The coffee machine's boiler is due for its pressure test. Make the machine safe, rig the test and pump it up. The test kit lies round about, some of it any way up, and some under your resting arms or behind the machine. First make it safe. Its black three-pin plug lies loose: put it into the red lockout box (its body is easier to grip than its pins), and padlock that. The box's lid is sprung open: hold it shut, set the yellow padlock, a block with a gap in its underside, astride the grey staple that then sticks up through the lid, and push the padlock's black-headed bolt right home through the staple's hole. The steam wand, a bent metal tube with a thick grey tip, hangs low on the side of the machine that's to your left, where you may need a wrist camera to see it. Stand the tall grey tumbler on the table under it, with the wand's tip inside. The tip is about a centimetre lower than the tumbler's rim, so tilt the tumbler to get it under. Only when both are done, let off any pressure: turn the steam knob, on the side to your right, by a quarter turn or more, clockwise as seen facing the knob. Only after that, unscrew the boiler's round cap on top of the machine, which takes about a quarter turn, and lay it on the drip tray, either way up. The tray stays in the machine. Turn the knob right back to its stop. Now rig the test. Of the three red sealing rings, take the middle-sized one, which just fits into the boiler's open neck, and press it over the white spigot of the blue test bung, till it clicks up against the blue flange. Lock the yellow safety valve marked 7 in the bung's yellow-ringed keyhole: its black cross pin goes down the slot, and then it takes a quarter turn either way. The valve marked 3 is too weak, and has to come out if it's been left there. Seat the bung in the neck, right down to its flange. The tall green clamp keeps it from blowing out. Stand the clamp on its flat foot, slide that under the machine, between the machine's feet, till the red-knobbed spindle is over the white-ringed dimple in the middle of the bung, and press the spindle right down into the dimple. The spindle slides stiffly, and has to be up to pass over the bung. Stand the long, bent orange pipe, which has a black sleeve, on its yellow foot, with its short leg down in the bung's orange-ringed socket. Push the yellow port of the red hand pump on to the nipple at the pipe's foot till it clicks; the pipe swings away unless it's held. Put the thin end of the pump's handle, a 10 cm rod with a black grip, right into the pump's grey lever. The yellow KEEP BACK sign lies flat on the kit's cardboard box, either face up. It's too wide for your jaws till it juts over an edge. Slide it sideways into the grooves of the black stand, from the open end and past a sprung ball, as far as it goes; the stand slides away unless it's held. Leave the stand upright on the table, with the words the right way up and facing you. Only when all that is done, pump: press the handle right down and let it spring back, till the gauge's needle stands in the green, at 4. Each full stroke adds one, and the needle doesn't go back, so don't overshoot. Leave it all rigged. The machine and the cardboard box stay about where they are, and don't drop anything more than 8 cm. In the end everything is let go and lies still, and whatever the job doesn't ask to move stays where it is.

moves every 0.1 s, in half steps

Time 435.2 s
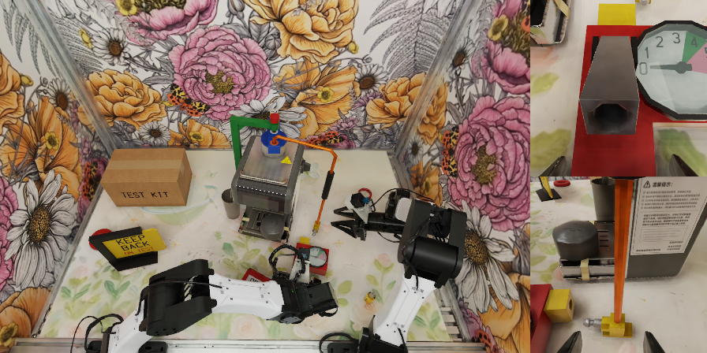C550 R553694371411532532533499594044 L526713333516570569598499478073

L502502513
L502500510
L502500510
L500500508
L500500508
L500502508
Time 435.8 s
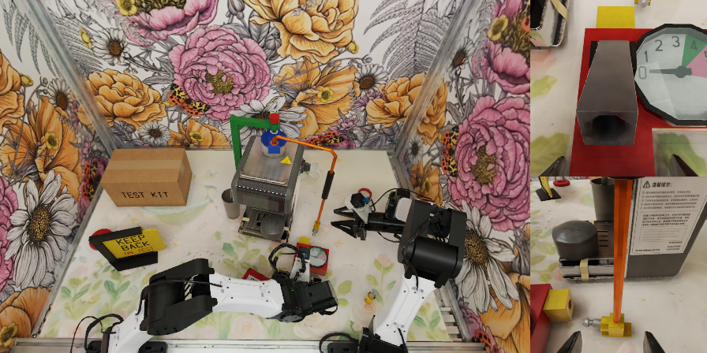C550 R553694371411532532533499594044 L526713334517570569598499478073

L500502506
hold
hold
L500498500499502499460
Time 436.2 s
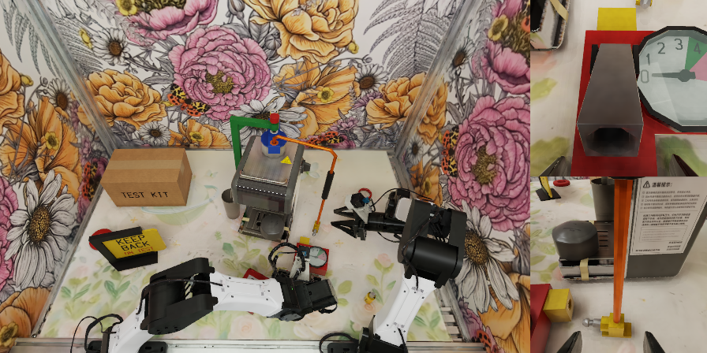C550 R553694371411532532533499594044 L526714334517570569597499478065

L500498500499500499460
L499500499500500500460
L499498499500500500460
L499500499500500500460
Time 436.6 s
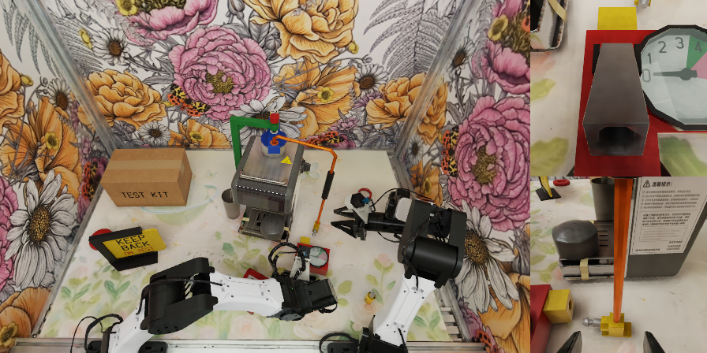C550 R553694371411532532533499594044 L526714334517570569597499477045

L499498499500500500460
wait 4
L500494500500504500490
L501490501499506499490
L507490504499512499490
L511490505499518499490
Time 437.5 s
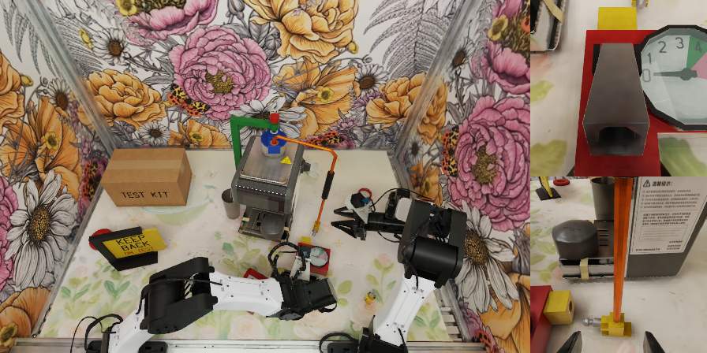C550 R553694371411532532533499594044 L527714335518570569597499475045

L513490507500522497490
L514490508500524497490
L513492510500518497490
L514494514498512496490
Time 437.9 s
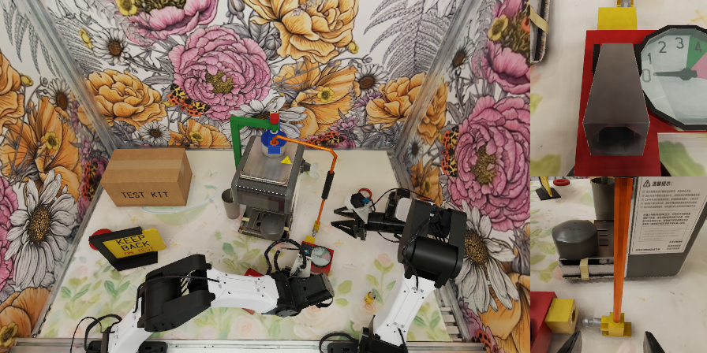C550 R553694371411532532533499594044 L528714336524570567594499467045

L512496511497508497490
L509496505498506496490
L507496501
L508496500
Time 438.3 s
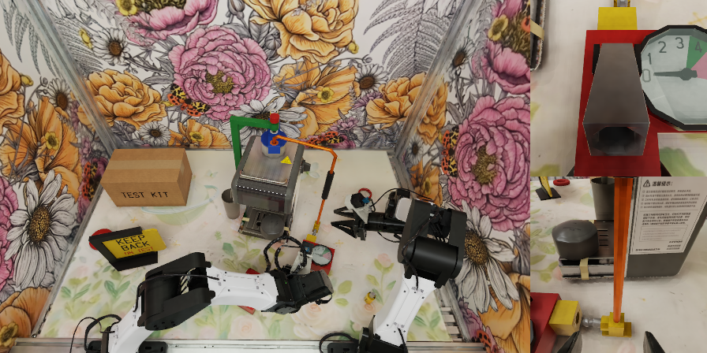C550 R553695371411532532533499594044 L528714337525570566594499466045

L507496498
L507496498
L506496500
L506496500
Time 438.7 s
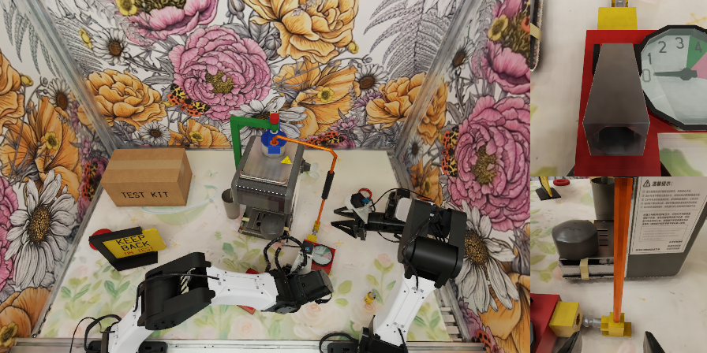C550 R553695371411532532533499594044 L529714337526570566594498465045

L504496498
L501496499
L501496499
L500496497
L500496497
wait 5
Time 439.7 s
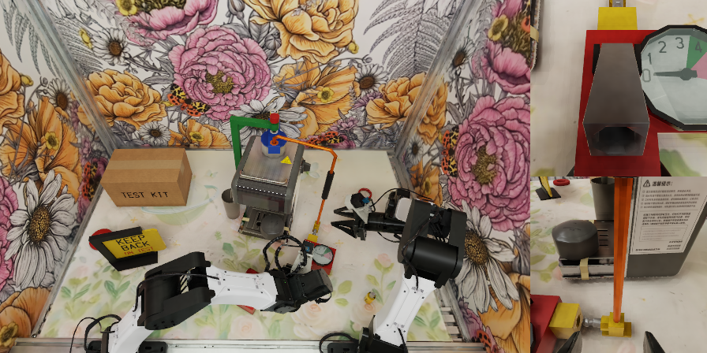C550 R553695371411532532533499594044 L529714337527570566593497464045

L502498504
L503498508
L506496514
L507496518
L509496525
L511496529
L509498525
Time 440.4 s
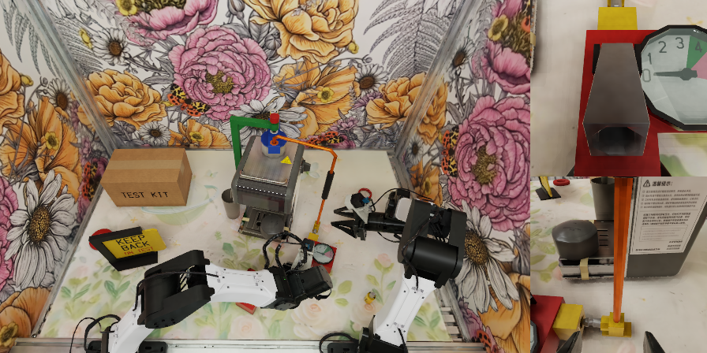C550 R553695371411532532533499594044 L530713339528571564593496464045

L508498521
L507500518
L506500517506496503490
L506500517506496503490
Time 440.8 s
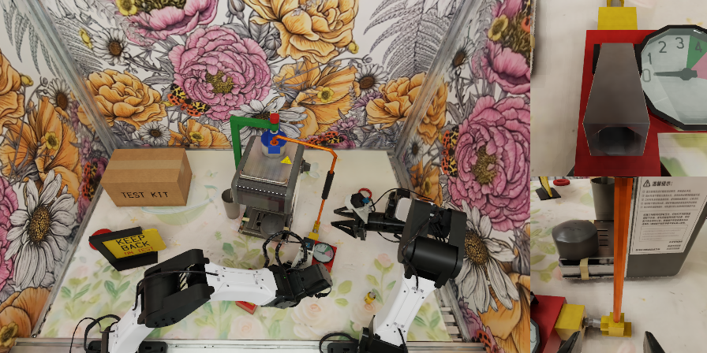C550 R553695371411532532533499594044 L530713339528572564593496463045

L506500517504496501490
L506500517504496501490
L503502514
L502500510
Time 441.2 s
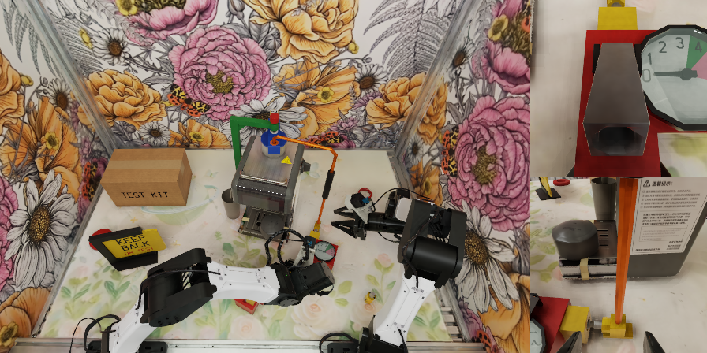C550 R553695371411532532533499594044 L531713340528572564593496464045

L499500507
L499500504
L497500503
hold
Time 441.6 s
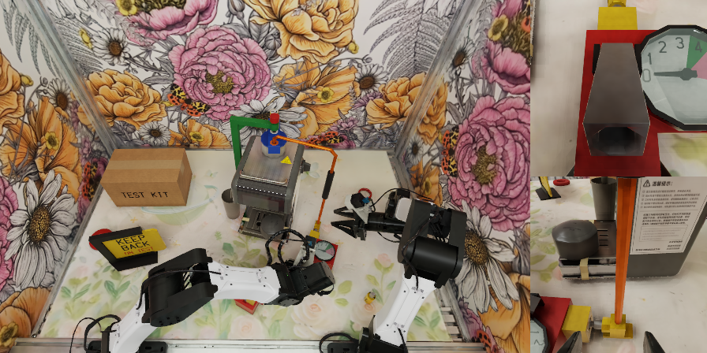C550 R553695371411532532533499594044 L531713341527571565593497464045

hold
hold
R489508506503502511500
R476516513508502521500
R464522518509502531500
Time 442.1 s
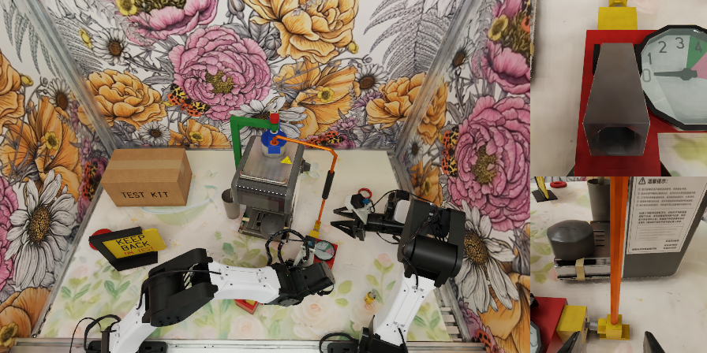C550 R552697372410529534535499594044 L531713341527571565593497464045

R458518521511500532500
R464502521513500527500
R472488523513500518500
R476482522513500512500
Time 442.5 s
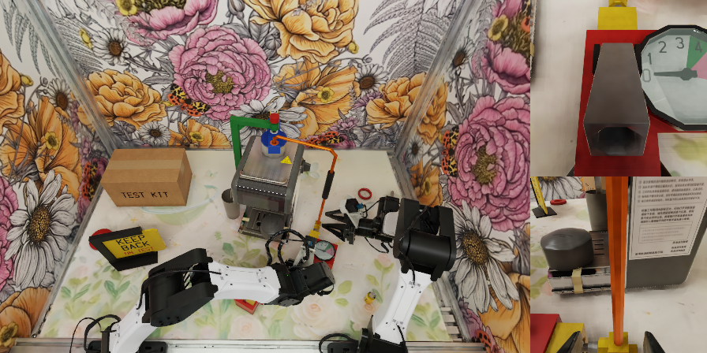C550 R547701373408520535536502593044 L531713341527571565593497464045

R476482519511498508500
R475486512507498507500
R478490509506498506500
R477494506504498504500
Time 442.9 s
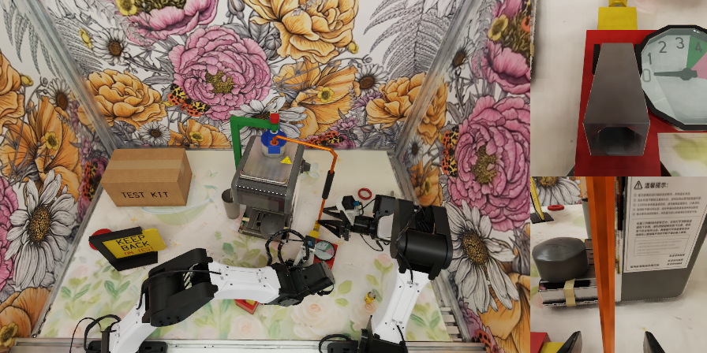C550 R544699376408516536536501593044 L531713341527571565593497464045

R479496505504498504500
R482498505
R487498502
R492498500
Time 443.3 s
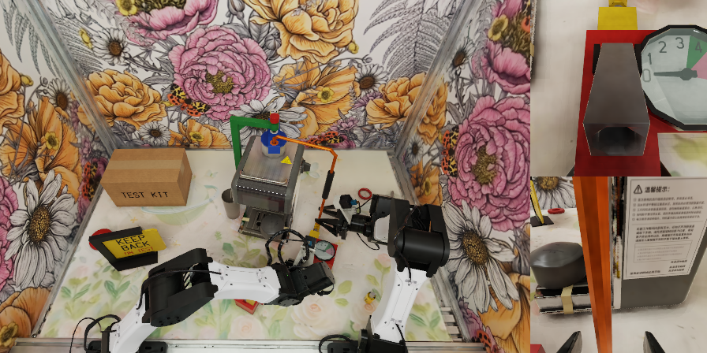C550 R542699377408515536536501593044 L531713341527571565593498464045

R494498497503498500460
R493500496503498500460
R493500496503498500477
R494502497501498499493
